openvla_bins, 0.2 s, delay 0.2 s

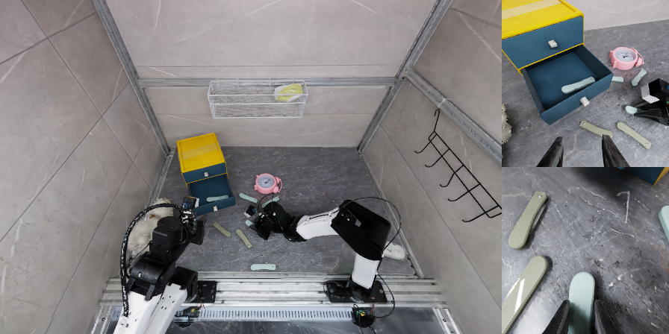R 11 254 897, -67 18 73, 45 -68 58, 23. L -177 174 703, 22 -31 93, 97 19 -17, 34. Camera 875, -1 -65 -76

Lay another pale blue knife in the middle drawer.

128 128 128 128 128 128 28 128 128 128 128 128 128 91
